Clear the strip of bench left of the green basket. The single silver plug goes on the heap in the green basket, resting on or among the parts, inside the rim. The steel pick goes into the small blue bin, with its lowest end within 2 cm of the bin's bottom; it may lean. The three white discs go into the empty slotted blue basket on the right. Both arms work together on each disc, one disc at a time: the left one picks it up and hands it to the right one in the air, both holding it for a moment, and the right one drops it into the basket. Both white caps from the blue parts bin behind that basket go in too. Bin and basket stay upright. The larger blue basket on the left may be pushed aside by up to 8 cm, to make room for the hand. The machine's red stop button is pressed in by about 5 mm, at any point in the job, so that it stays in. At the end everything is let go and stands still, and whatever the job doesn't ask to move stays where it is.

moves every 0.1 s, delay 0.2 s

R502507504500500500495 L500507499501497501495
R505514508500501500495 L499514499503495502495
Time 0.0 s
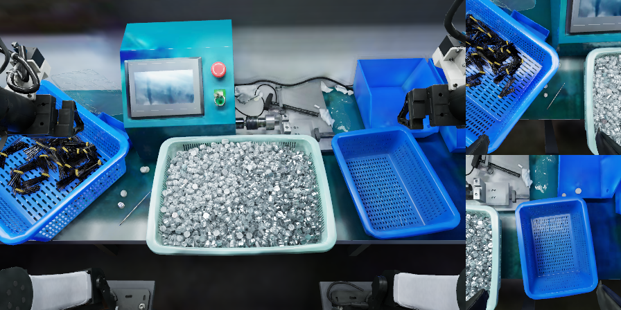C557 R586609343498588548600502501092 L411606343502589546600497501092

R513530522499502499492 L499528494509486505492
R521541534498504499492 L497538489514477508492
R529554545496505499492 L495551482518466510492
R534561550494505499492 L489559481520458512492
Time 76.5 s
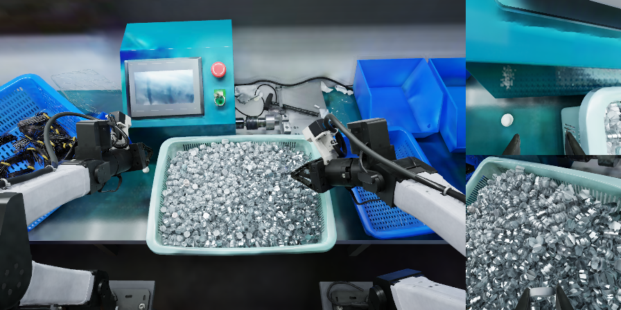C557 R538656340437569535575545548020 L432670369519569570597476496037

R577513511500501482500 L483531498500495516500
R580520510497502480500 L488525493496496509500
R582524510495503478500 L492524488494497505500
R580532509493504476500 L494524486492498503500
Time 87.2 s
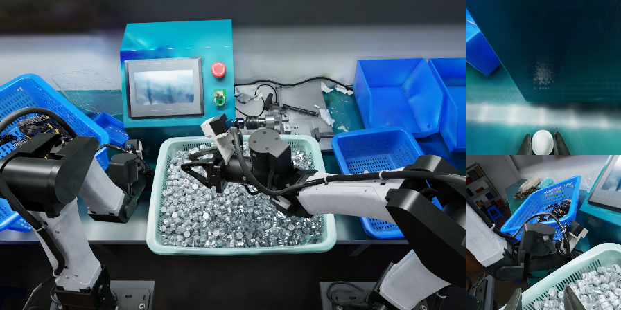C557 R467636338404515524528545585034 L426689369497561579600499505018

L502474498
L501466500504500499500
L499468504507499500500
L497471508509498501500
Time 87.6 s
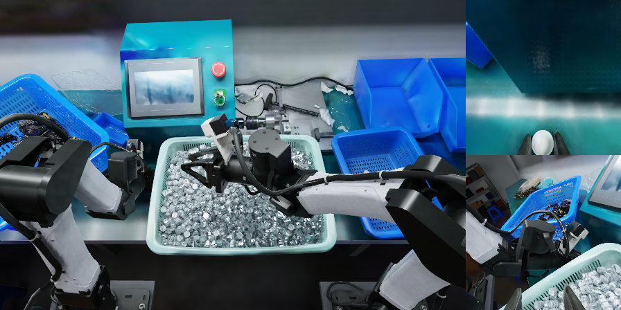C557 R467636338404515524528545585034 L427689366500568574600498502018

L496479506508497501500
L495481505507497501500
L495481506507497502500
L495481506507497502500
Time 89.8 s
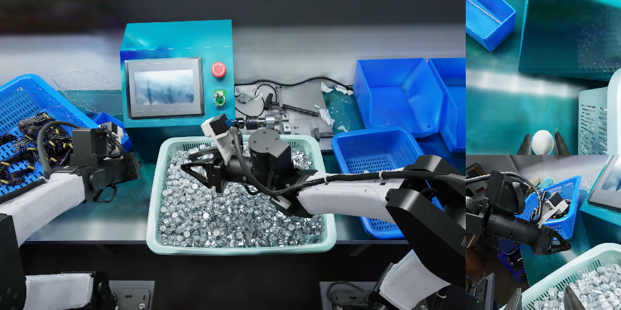C557 R467636338404515524528545585034 L431662356525577558592462511018

L559426478484502447500
L557440478486502454500
L555452477487502461500
L545468480490502473500
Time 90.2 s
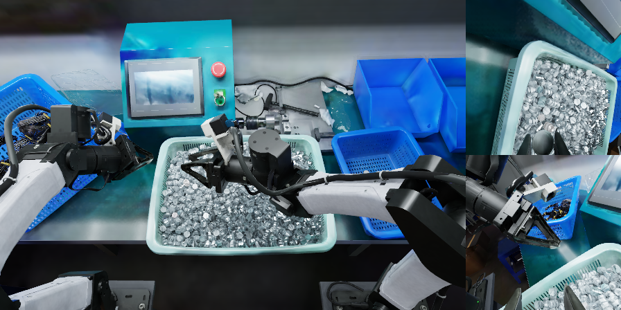C557 R467636338404515524528545585034 L447645348559565547564426522018

L534483484492502482500
L520497488492501489500
L511502492493501493500
L506501495495501496500
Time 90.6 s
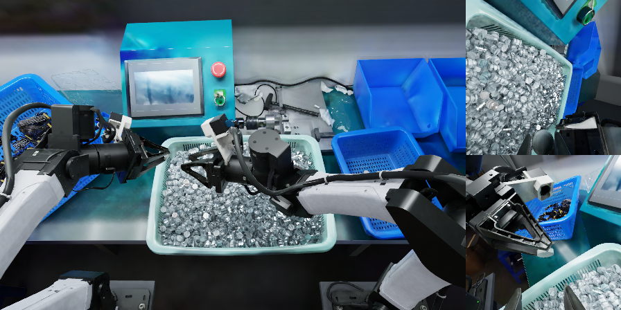C557 R467636338404515524528545585034 L459637344572554544548416525018

L505500496497502497500
L505499497498502497500
L505499497498503497500
L504500497498502497500
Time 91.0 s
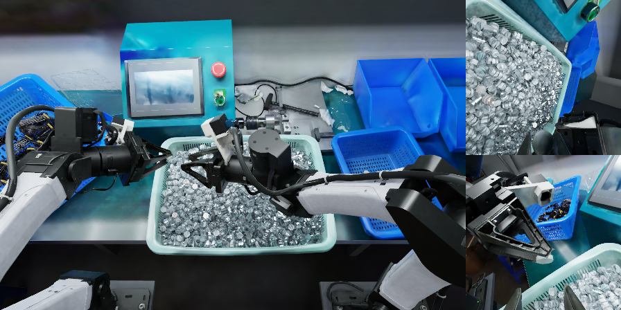C557 R467636338404515524528545585034 L459638343572554544546416528018

L503500498
L502501499
L501502500
L500502500
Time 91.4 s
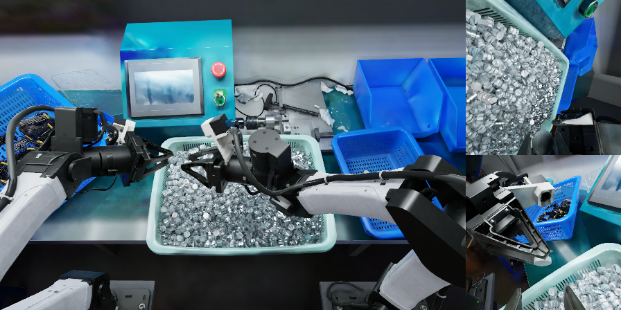C557 R467636338404515524528545585034 L460637343574553542545415528018

L500502500
L500502501
L500502500
hold
hold
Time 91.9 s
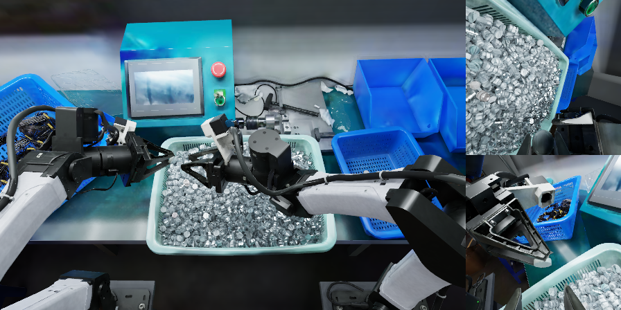C557 R467636338404515524528545585034 L460637343574553541545415528018

hold
R494502502
R488504503
R482506505
R478509509
R480511510
R483509510
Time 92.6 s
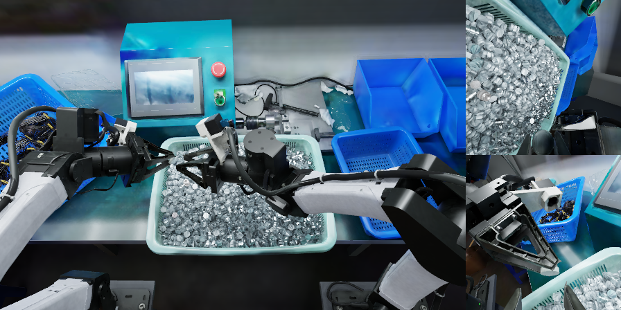C557 R463636337404514522526545585034 L460638342574553541545415528018

R489507508
R493507507
R496507506
R496507506
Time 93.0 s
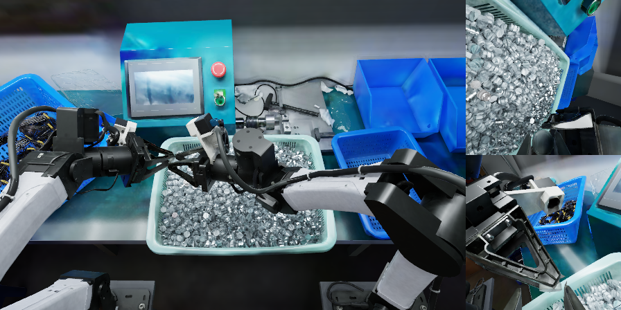C557 R460636338404514523527545585034 L460638342574553541545415528018

R496507505498501500495
R496507505499501500495
R497507504499501500492
R498504503499500500492
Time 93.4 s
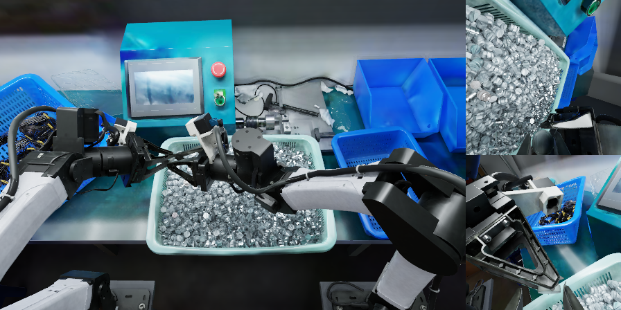C557 R459637339404514523527545585030 L460638343574553541545415528018

R499501502500500500492
R500499501500500500492
R500499500500500500492
R500499500500500500492
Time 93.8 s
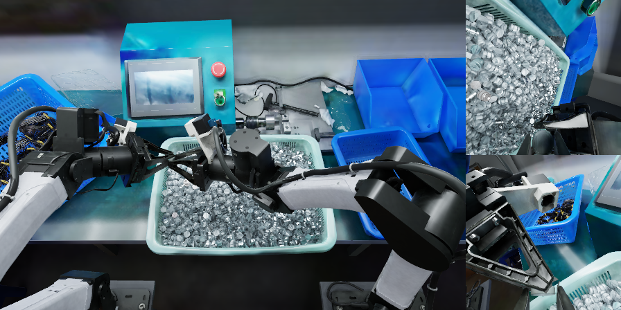C557 R459638340404515524528546585020 L460638343574553541545415528018

R500499500500500500495
R500499500500500500495
R500499500500500500506
hold
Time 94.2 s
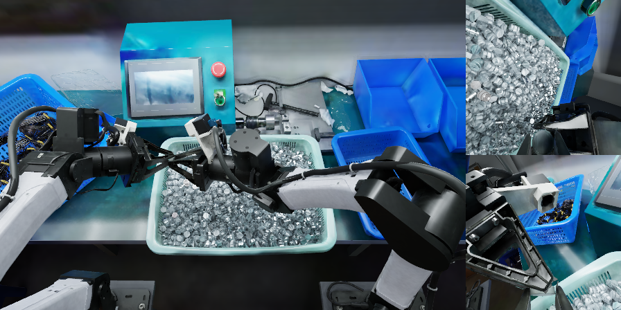C557 R459638340404515524528546585019 L460638343574553541545415528018

hold
hold
L499499500500500501515
L499499500500500501515
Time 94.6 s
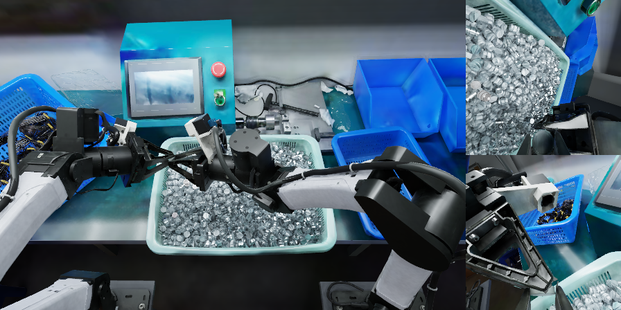C557 R459638340404515524528546585019 L460638343574553541545415528018

L498498500500501500508
L499497499
R508501497 L494492498502501500500
R516500495 L489486495
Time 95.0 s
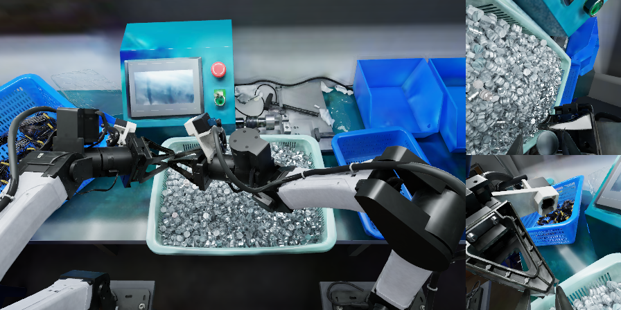C557 R458638340404514524528546585019 L460638342574554541545416529032

R538500492498501497500 L486475501507502505500
R559499491497504494500 L485465510512503511500
R577500493496507490500 L499458533522506521495
R582508492494508486500 L512460551527508529495
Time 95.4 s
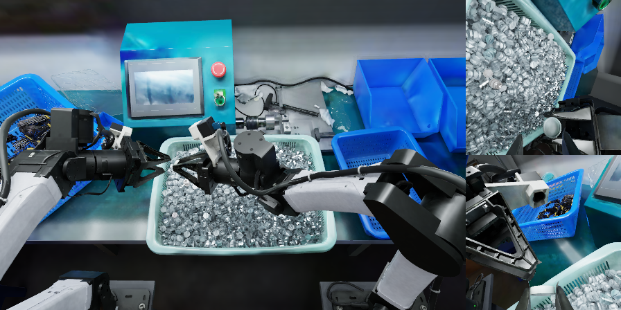C557 R467639338405520525532548582019 L457635339572557539549418530032

R585516493494508484500 L526469565527508536492
R584518494495507484500 L530475574528505539492
R583519494496506485500 L531477581529503539492
R582520494496505485500 L530479583528502539492
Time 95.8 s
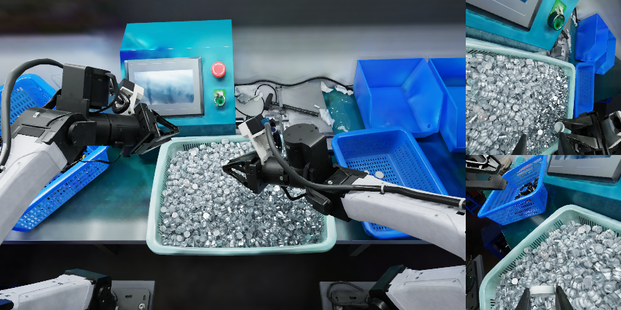C557 R497643338415541534552549570019 L467623357559566546574433502022

R580521493496503485500 L530481583529502539492
R579521493496502485500 L529485581529502540493
R577517495498501485500 L522493571525502536494
R575510500501501484500 L514499562521501532495
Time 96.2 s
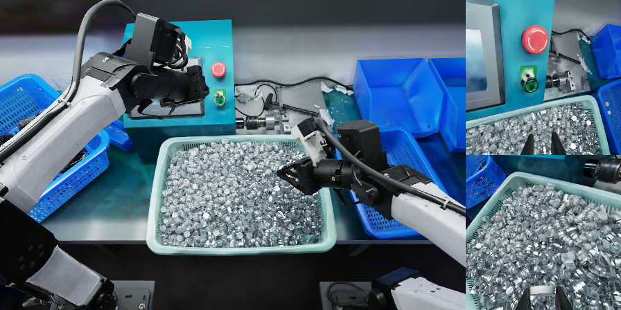C557 R529652337431562536570547554019 L482616382538568562592466481010

R574507504502501483500 L503503545515500522495
R576512505500501481500 L499504533510500514500
R577523504496502478500 L497500520506500508500
R579531503494503476500 L498496514505500505500
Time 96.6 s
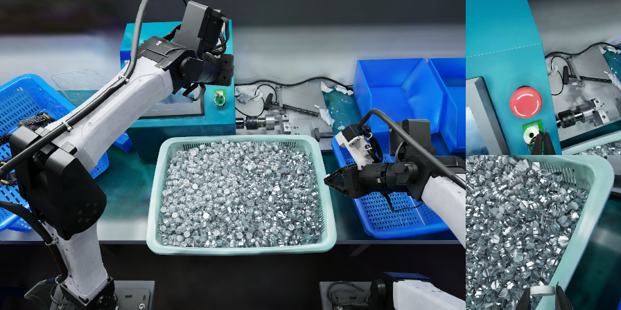C557 R556657336446576536582539541019 L487618396523566571597493475000

R575542500491504475500 L499495510504499503500
R572549497488505474500 L499495509503499502500
R561550496488504477500 L499496509
R551549493488505480500 L500496508
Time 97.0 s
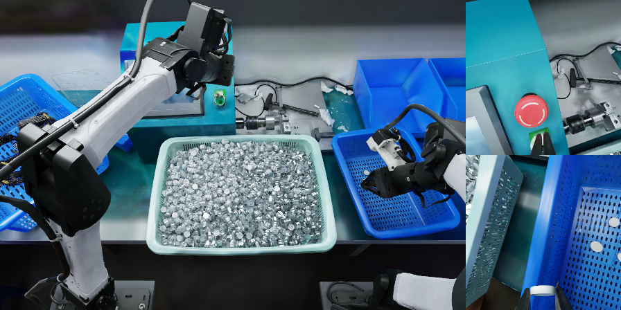C557 R581669338468589532593522531019 L487618398521565573597497475000

R537543491490503485500 L500498506
R525539487491503489500 L500500504
R513535484492502494500 L500500503
R506531484493501497500
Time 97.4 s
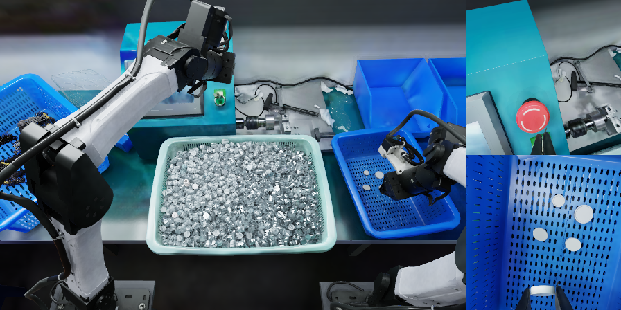C557 R596681340487596527597506525019 L487617399520564574597498475000

R502522485494500499500
R499516485495500500500
R499512487496500501515
R498511487497500501515
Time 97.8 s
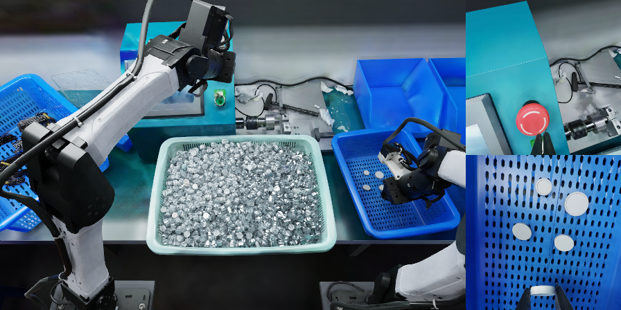C557 R599686339491597524597503523019 L487617400520564574597499475000

R497511487497499501509
R497511487497499501500
R498508490
R499504495
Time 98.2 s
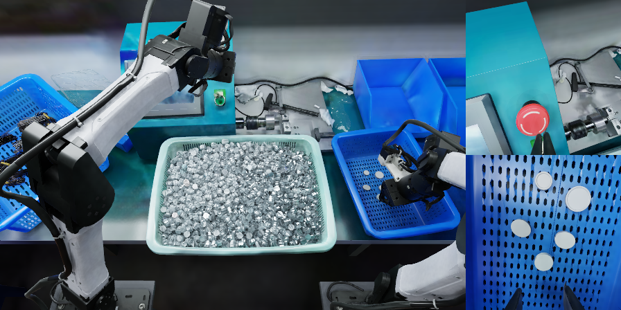C557 R598687337491597522597504523033 L487617400520564574597498475000

R499502498
hold
hold
hold
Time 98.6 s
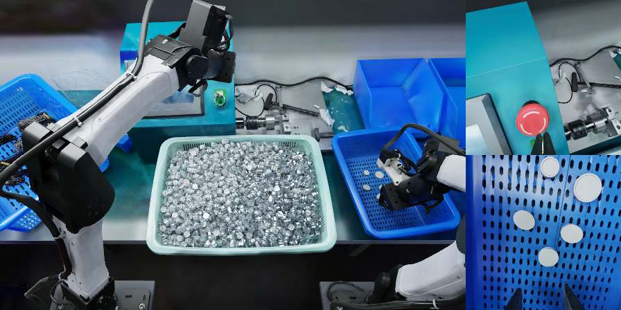C557 R598688336490597521597504524033 L487617400520564574597499475000

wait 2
R500491500 L498507504
R500482500 L495513509
R501457502501500500511 L495519511
R505432510505500498511 L492527511
R509415520509500496517 L493531509496501501500
R509413519509500496512 L495533507495501502500
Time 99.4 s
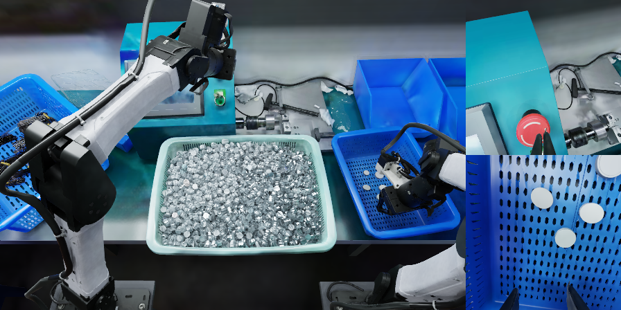C557 R596681331487598513597510523043 L487617403520561577597498476000

R507431515508500496510 L496531505495501502500
R506448513507500497505 L497528504496501501500
R504468509505500498500 L496526502496501501500
R503479508505500498500 L495527500494501502500
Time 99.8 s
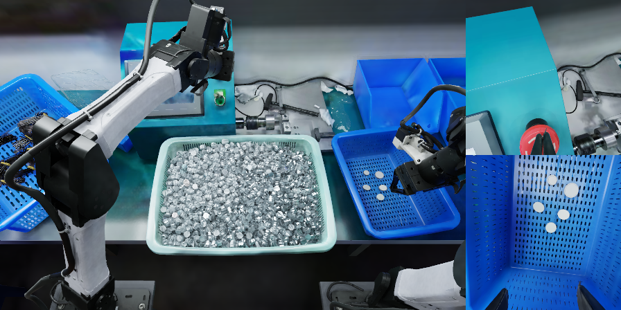C557 R598660334488598517597507524059 L487620406520560577597498476000

R502485506505500498500 L494527499494501502500
R502486505504500498500 L494527499494501502500
R502486505504500498500 L494527499494501502500
R502486505504500498500 L494527498494501502500
R501487504504500498500 L495519493494500503500
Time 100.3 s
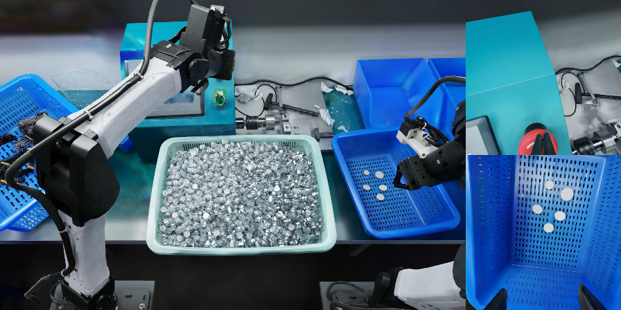C557 R598658335489598518597507524059 L487620407521559578597497475000

R501491503503500499500 L495510487494500503500
R500495501 L496495479495500502519
L498481472496500502519
L500472474499500501540
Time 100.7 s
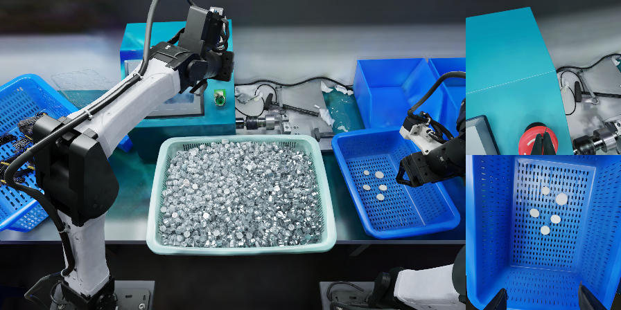C557 R599655336490597521597504524059 L486622405521563575597498474007

L502458480504499498532
L504450487508499495516
L505446492511499494500
L504445495512498493500
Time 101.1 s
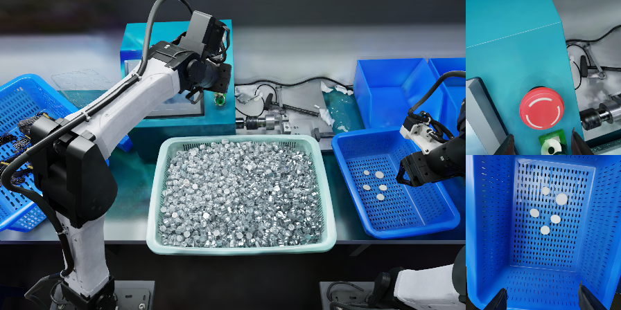C557 R598655336490597521597504524059 L484628399517573566597501474049

L504447496512498494500
L504449496511498494500
L504450496511499494500
L503453497510499494500
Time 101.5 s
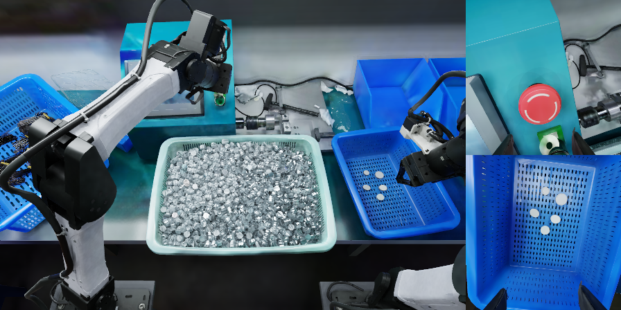C557 R598655336490597521597504524059 L484626398517571568597501475049

L501466498507499496500
L500485500504499498500
L501502501
L501509501
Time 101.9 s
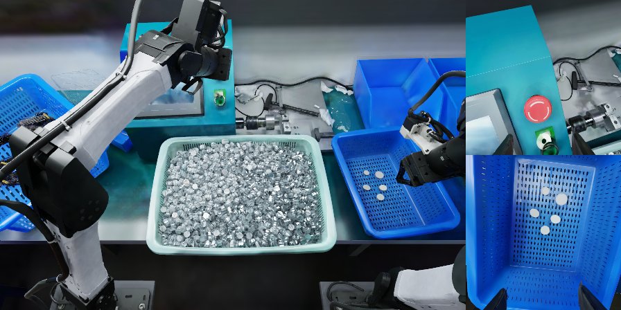C557 R598655336490597521597504524059 L485612397520563575597498475049

L501510500
L501510500
L501510500
L500510500
L500510500
L500509500
